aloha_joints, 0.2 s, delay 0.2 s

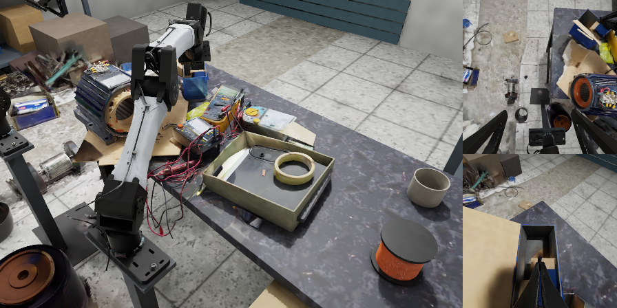R joints 29 153 149 -40 -12 -13, 574 58 115, 51 53 -68, 73 -68 1, 4. L joints 12 78 97 -83 7 11, 279 341 293, 45 -2 -89, -1 -100 2, 95. Camera -205 -760 635, 59 50 -64, 64 -76 0
[0.213, 1.354, 1.685, -1.452, 0.116, 0.195, 1.00, 0.512, 2.669, 2.597, -0.698, -0.214, -0.233, 0.05]

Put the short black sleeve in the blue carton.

[0.213, 1.354, 1.685, -1.452, 0.116, 0.195, 1.00, 0.522, 2.708, 2.619, -0.668, -0.205, -0.215, 0.00]
